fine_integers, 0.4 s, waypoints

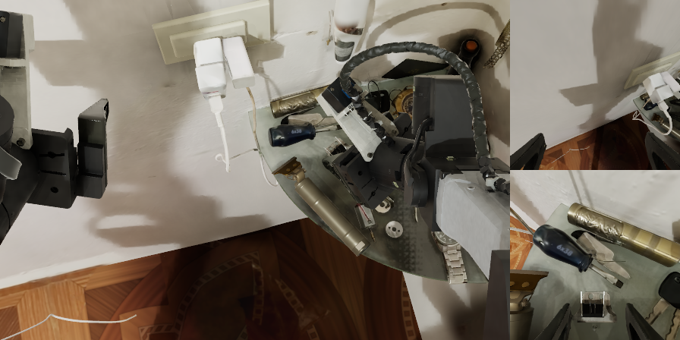R 382 -100 15, 39 51 -77, 78 -62 -1, 52. L 273 173 295, 82 1 -57, -1 -100 -3, 93. Camera 53 -31 807, 34 5 -94, 13 -99 0
38155,-10034,1473,-24311,-11713,-8726,5205,27296,17289,29540,-27629,290,-14498,9320

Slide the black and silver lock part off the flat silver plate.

37948,-10079,1295,-24410,-11717,-8548,3548,27297,17294,29545,-27625,288,-14499,9320
